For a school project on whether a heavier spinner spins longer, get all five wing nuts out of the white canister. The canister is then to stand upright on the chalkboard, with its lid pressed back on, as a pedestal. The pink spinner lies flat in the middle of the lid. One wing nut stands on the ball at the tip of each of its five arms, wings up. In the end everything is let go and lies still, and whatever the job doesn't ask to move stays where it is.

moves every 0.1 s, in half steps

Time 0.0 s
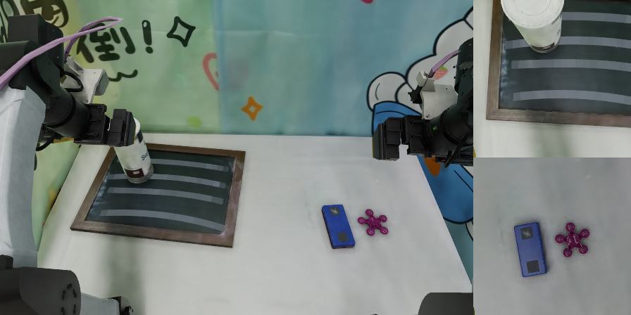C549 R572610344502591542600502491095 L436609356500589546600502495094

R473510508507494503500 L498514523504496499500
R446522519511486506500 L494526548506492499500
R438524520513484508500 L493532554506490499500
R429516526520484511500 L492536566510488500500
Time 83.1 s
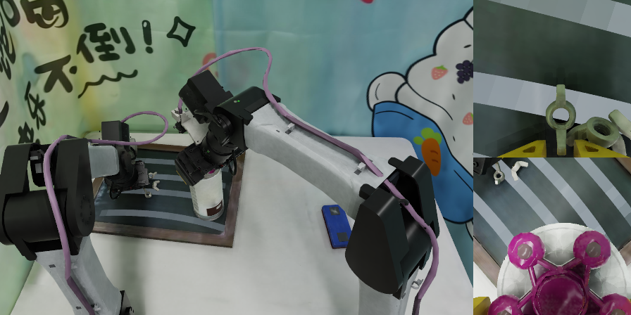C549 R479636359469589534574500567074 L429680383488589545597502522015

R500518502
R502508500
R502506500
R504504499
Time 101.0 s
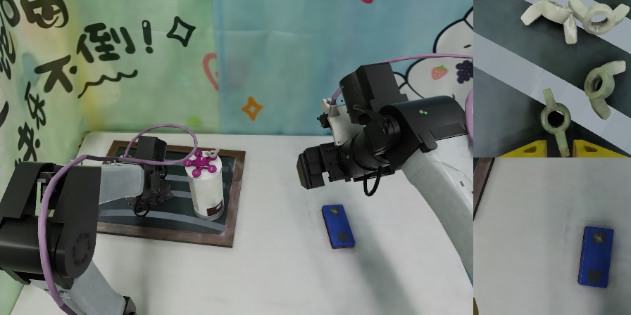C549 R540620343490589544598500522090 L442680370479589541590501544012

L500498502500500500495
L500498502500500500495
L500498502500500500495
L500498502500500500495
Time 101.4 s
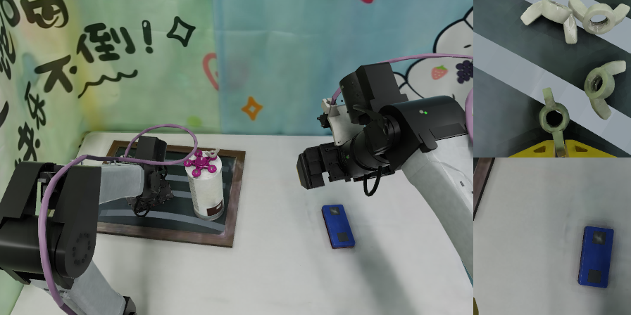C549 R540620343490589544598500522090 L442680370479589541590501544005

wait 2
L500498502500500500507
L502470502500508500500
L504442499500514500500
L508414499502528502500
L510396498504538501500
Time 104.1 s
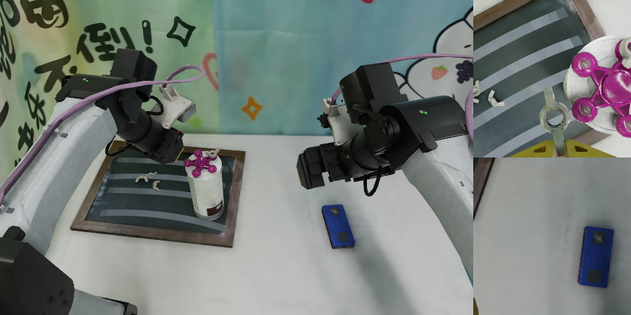C549 R540620343490589544598500522090 L467627362523589539583503444005

L519496491499510496500
L517496493499508496500
L515496493499506496500
L515494493501506496500
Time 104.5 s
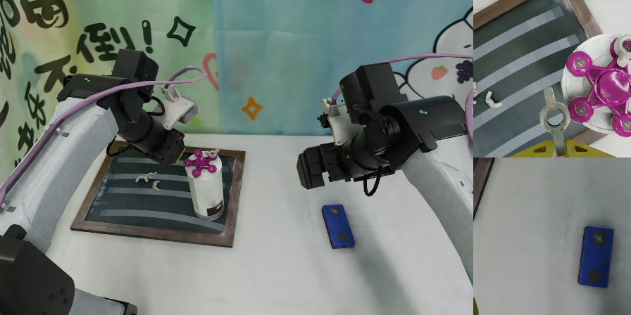C549 R540620343490589544598500522090 L468628362524589538582503442005

L515492493501506496500
L512492496
L508492497
L504492497
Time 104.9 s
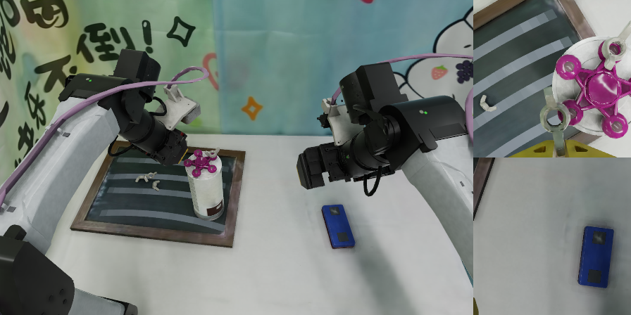C549 R540620343490589544598500522090 L469627361526589537580502441005

L502494498
L500496500
L498496500
L498496500
L498496500
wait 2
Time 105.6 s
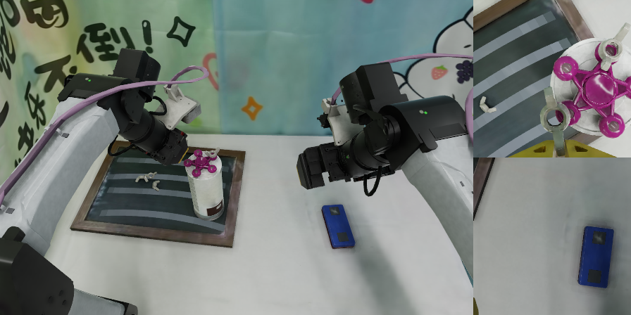C549 R540620343490589544598500522090 L470627361526589538580502440005

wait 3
L514502510
L526502520
L530504523
L525518526
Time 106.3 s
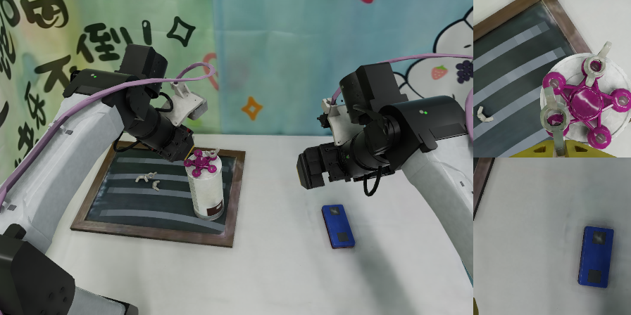C549 R540620343490589544598500522090 L473625362528588538578502438005

L514528524498494502500
L510530523498492502500
L507532521498492502500
L507536517497494505500
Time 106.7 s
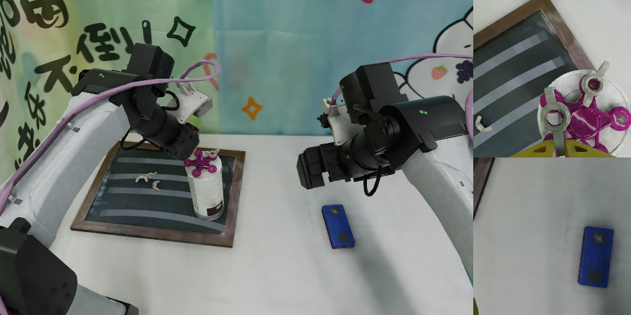C549 R540620343490589544598500522090 L476626364529587540579502439005

L502544514495494505500
L500546512495494505500
L498546511495494505500
L497538509495494505500
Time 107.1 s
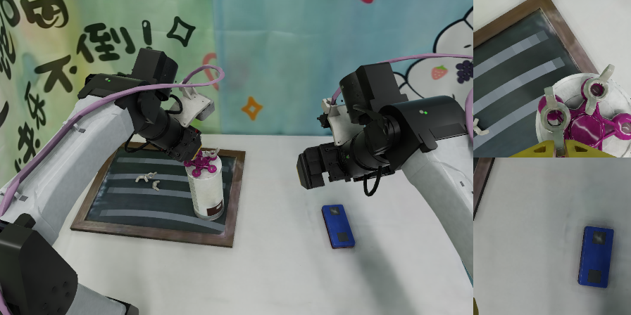C549 R540620343490589544598500522090 L476628365529587540579502439005

L499532508495494505500
L499528508495494505500
L497530507495496505500
L497530507495496505500
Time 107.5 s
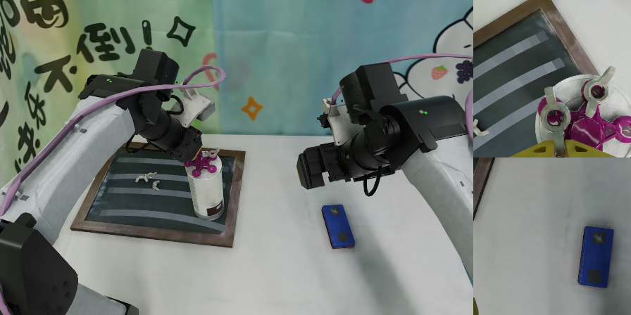C549 R540620343490589544598500522090 L476629365528587540579502439005

L497528507495496505500
L497526505494496503500
L498516502
L498506502
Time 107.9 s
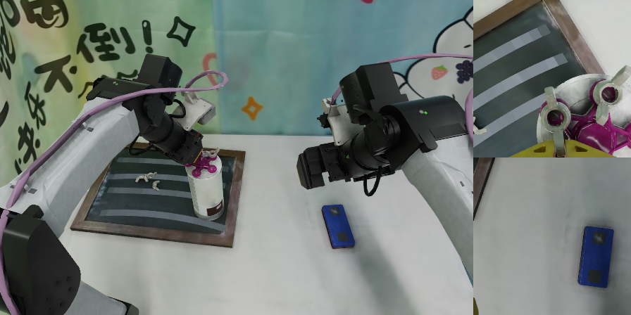C549 R540620343490589544598500522090 L476632366526589538580502440005

hold
hold
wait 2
L500502498
L500506498
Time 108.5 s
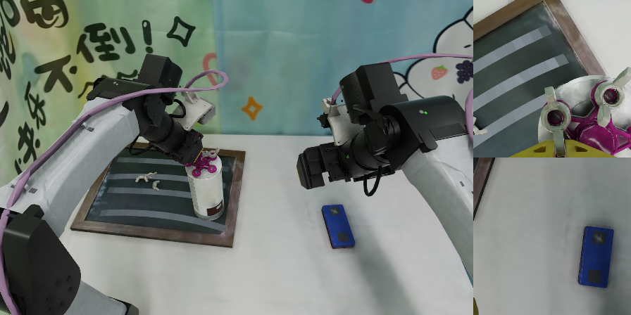C549 R540620343490589544598500522090 L476632366526589538580502440005

L500506498
L500504498
hold
hold
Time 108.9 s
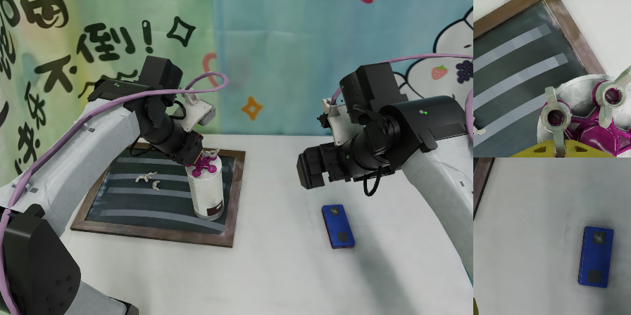C549 R540620343490589544598500522090 L476633366526589538580502440005

L500498500500500500514
L500498498500500500511
L500498500500500500505
hold
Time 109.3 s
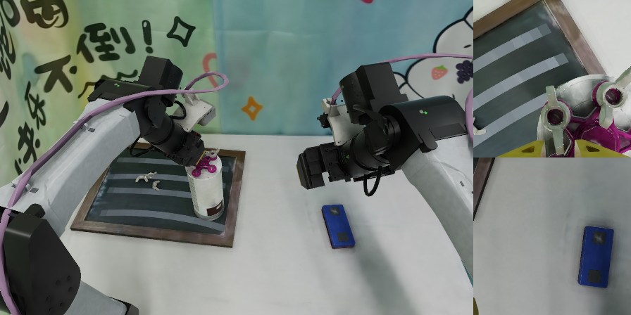C549 R540620343490589544598500522090 L476633366526589538580502440015

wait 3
L497486496
L493474493
L490454489
L488436488
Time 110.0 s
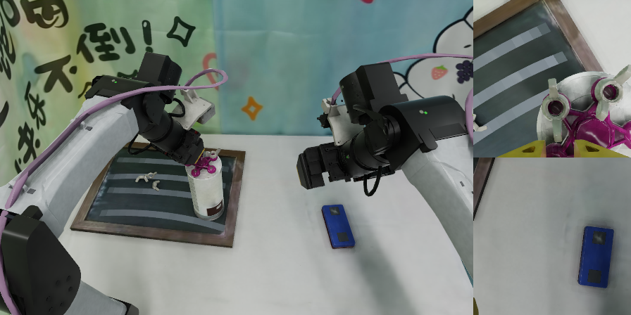C549 R540620343490589544598500522090 L476630365526589538580502440015

L467444499497508509500
L445464509491516518500
L428502520482524527526
L427534522477532532526
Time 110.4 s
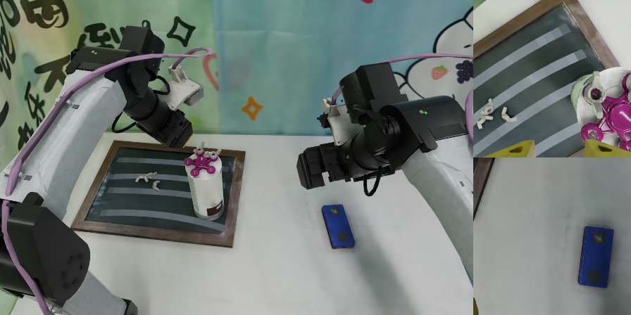C549 R540620343490589544598500522090 L468624370521591536578506437034

L430554517473538535514
L432556517476542536500
L438558518477542536500
L440562518479542536500
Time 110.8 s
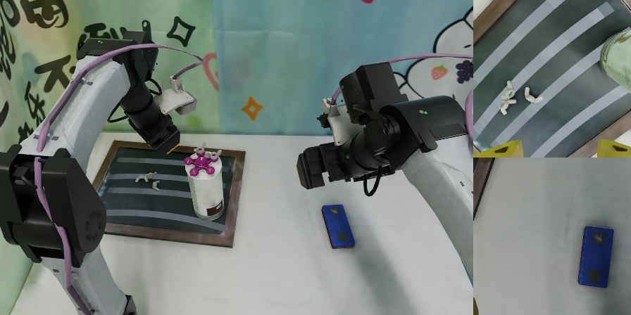C549 R540620343490589544598500522090 L459634375511597521565510424041

L446568515479542536500
L448572515479540536500
L454576514482540537500
L460580513482540537500
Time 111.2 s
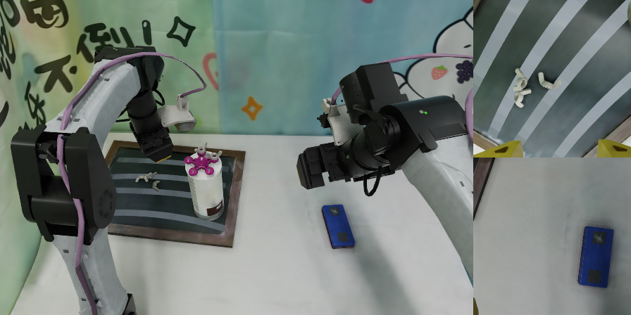C549 R540620343490589544598500522090 L453645378497599512548512413041

L463586510480540538500
L466592505478540538500
L478568500482530527500
L483560497484528525500
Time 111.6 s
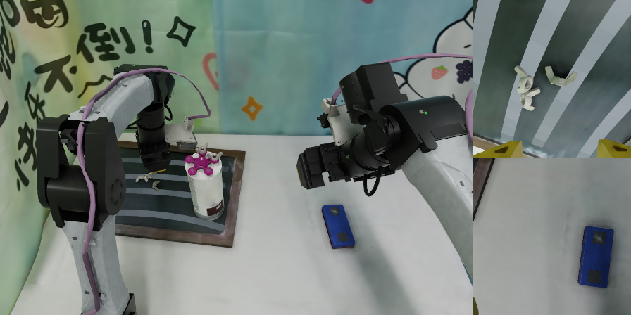C549 R540620343490589544598500522090 L449657379483598505532511406041

L486552498485526523500
L487558496483526523500
L491550491483520519500
L490544489484516517500
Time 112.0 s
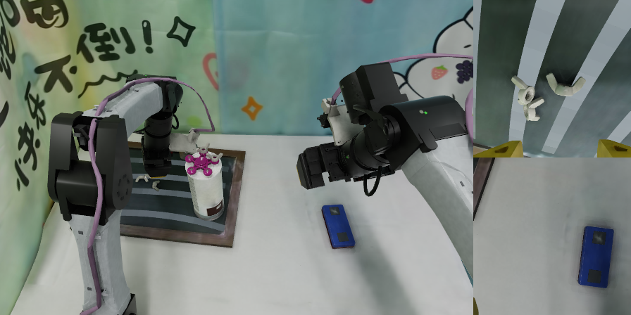C549 R540620343490589544598500522090 L448664380475597503523509403041

L492534491486514514500
L492536489486514514500
L494536487486514514500
L493534485486514512500
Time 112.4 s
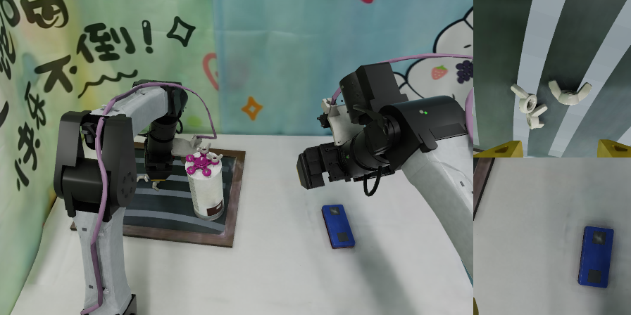C549 R540620343490589544598500522090 L447668381470595503517508402041

L493532485486512512500
L493530485485512510500
L493532485485512510500
L495526483485510510500
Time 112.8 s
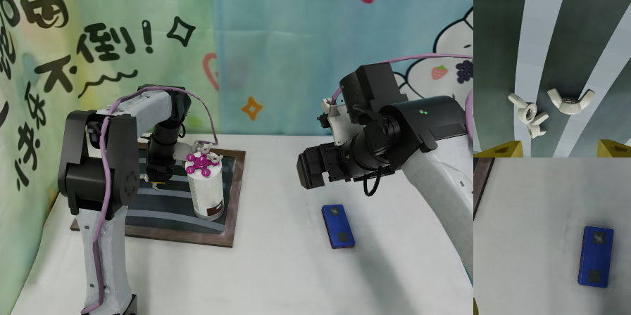C549 R540620343490589544598500522090 L447670381467594503514507401041

L495520483487506508500
L495516483489506506500
L495514483489504506500
L495512483488504504500
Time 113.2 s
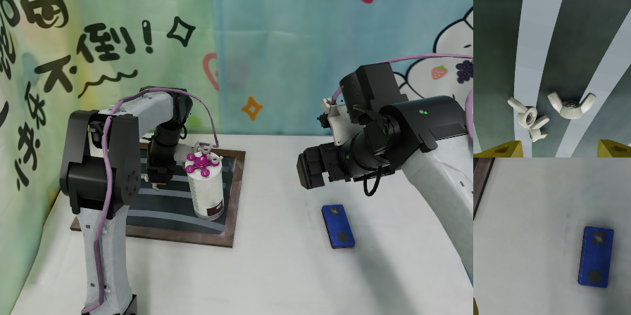C549 R540620343490589544598500522090 L447671381466594503512507401041

L495512483488504504500
L497510482488504504500
L497508484490502504500
L498504488492502501500
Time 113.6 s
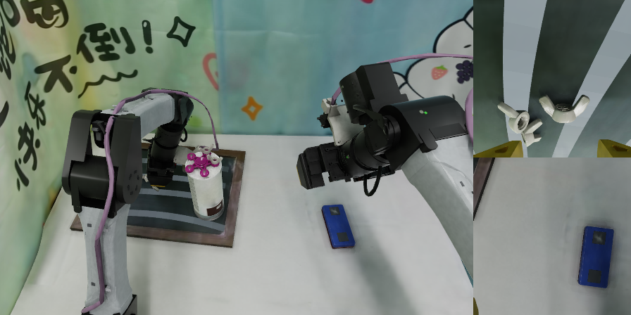C549 R540620343490589544598500522090 L446673380464593500511504401041

L499502492
L497500496
hold
hold
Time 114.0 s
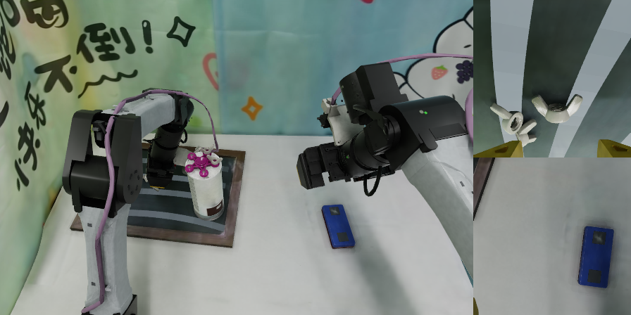C549 R540620343490589544598500522090 L446673379464593498510502401041

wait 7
L496514501502504500505
L492526501502506500505
L488532504502508500500
L488524512504508499500
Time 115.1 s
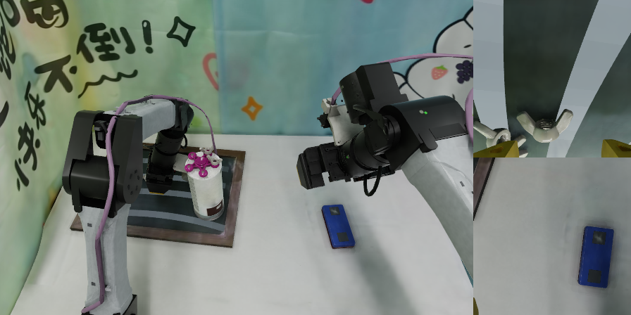C549 R540620343490589544598500522090 L446677377464593497507500400045

L488518516506506499500
L490518514506504501500
L492518511
L491520509
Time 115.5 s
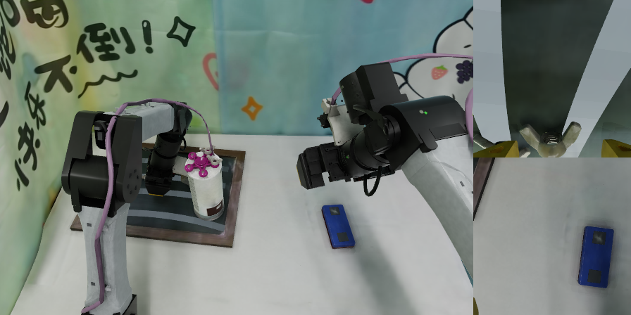C549 R540620343490589544598500522090 L445679378464593499505501400045

L489520510
L489518510
L489512510
L491506509
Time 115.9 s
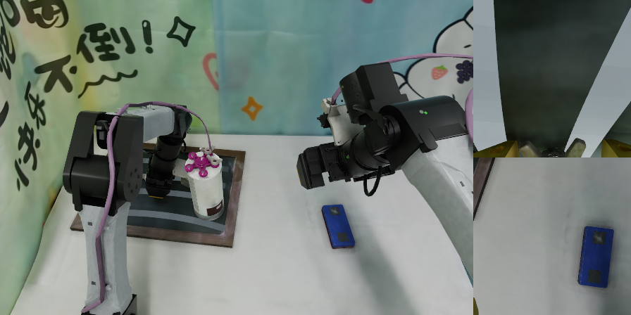C549 R540620343490589544598500522090 L445681378464593499504501400045

L491502508
L491502508
L491502508
L493502507
L495502505
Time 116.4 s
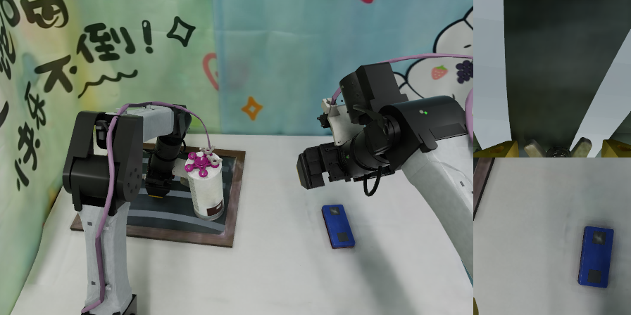C549 R540620343490589544598500522090 L444682379464593500504502400045

L496502503
L496502503
L496502503
L496502503
L496502503
L496502503
L496502503
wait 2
L498502500500500500495
L498502500500500500495
L498502500500500500494
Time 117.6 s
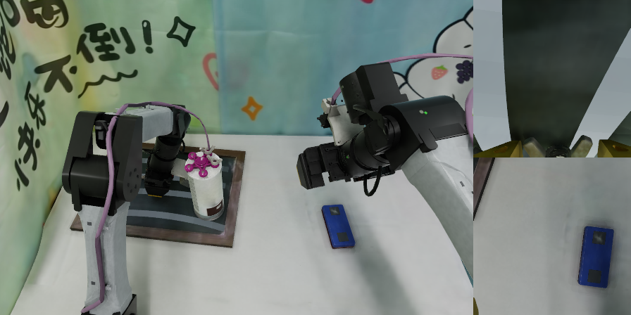C549 R540620343490589544598500522090 L444682379464593500504502400040

L500502500500500500494
L500502500500500498494
L502502502500500498494
L504502501500500498494
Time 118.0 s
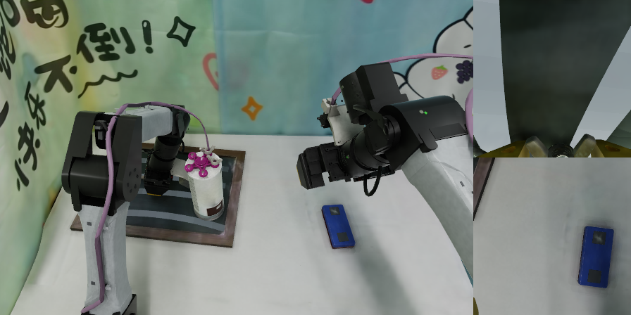C549 R540620343490589544598500522090 L443682379463593500505502400034

L504502501500500498494
L504502501500500498495
L504502501500500498495
L506492501502500486507
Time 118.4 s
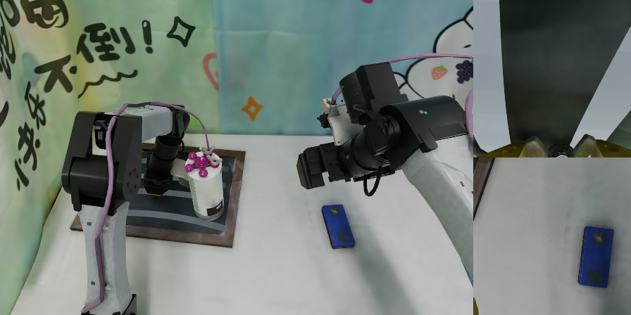C549 R540620343490589544598500522090 L443682379463593500505502400033

L508480501504498475500
L510474498506498461500
L514470498508498450500
L523464492509500446500
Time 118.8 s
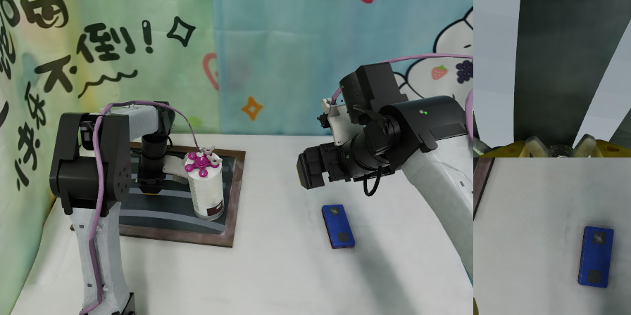C549 R540620343490589544598500522090 L441682379475597501508503400033

L531458493509502442500
L539454492511504442500
L541450493512504439500
L543450489512504439500
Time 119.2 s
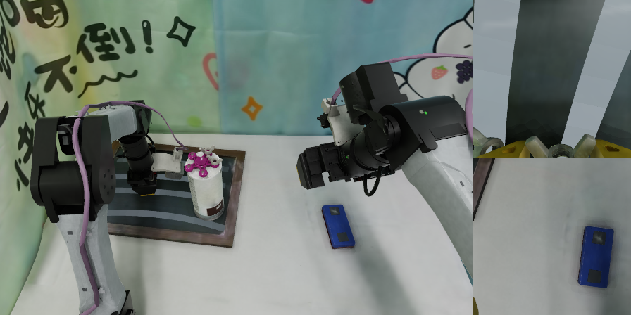C549 R540620343490589544598500522090 L442680378503600503513503401033

L542448487514504439500
L544450487514504439500
L546450484514504439500
L546450486514504439500
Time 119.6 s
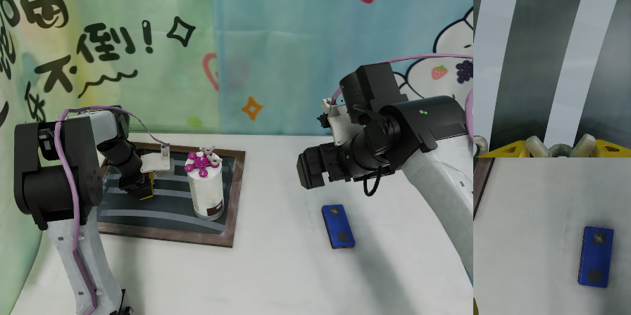C549 R540620343490589544598500522090 L443679375528596506516502401033

L546452484516504437500
L546452486516502437500
L544454487518502436500
L545456489518502438500
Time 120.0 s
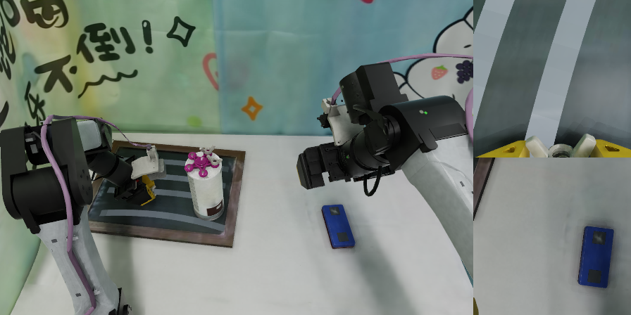C549 R540620343490589544598500522090 L445678372552585511519501402033

L543462489518502436500
L541468491516502437500
L539476492514502435500
L538480494512500435500
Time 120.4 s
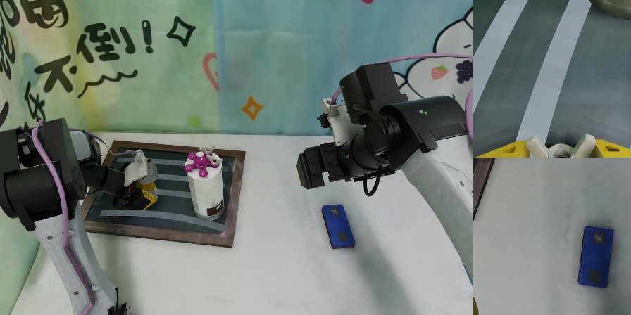C549 R540620343490589544598500522090 L447679370571568516520502402033

L536478494512500435500
L534470495510500450500
L530470495508500462500
L526478496504502475500
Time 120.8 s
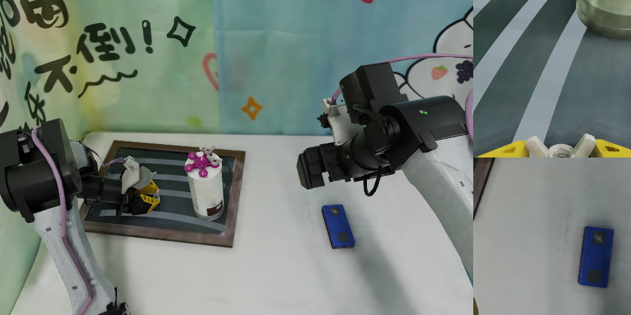C549 R540620343490589544598500522090 L449679370583552520521503402033

L523484494502502475500
L519484493499502480500
L515484493498502486500
L515484495497502492500
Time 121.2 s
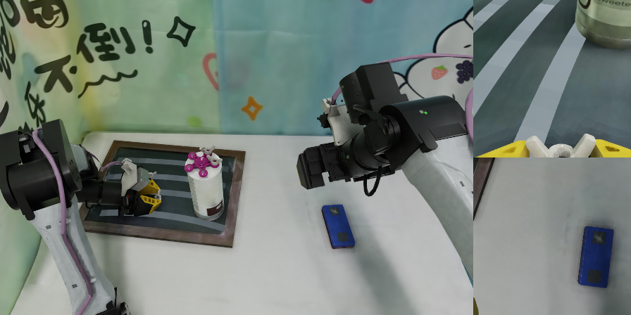C549 R540620343490589544598500522090 L450679370586546521522503403033

L515484495495504495500
L515484495495502495500
L513484496495502495500
L512484496495502495500
L512486496497502494500
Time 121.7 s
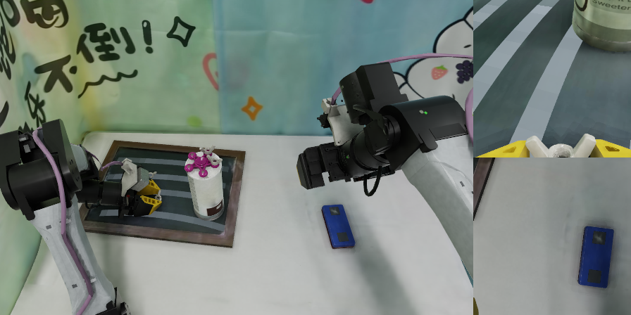C549 R540620343490589544598500522090 L450679369587545520522502402033

L508486501
L505488503
L501490506
L501494504
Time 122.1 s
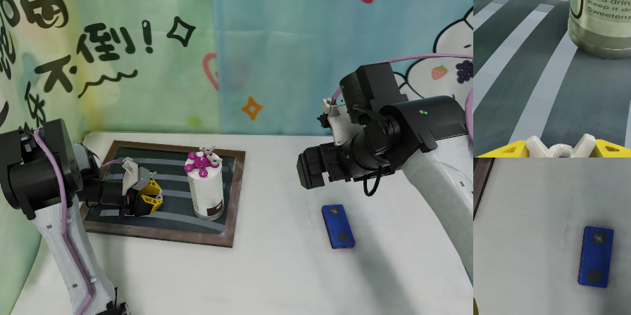C549 R540620343490589544598500522090 L451678369587545519521500402033

L501494504
L500496502
hold
hold
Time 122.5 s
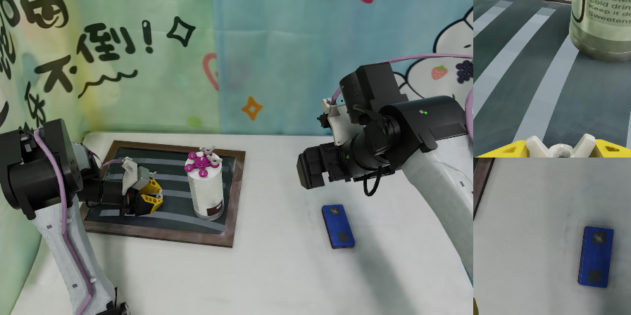C549 R540620343490589544598500522090 L451677369588544519521500402033

hold
hold
L500500500500500500514
L500500500500500500513
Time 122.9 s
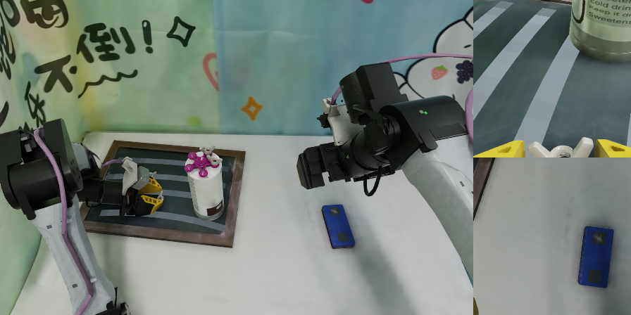C549 R540620343490589544598500522090 L451677369588544519521500402038

L500500500500500500508
hold
hold
hold
L500484498496494503500
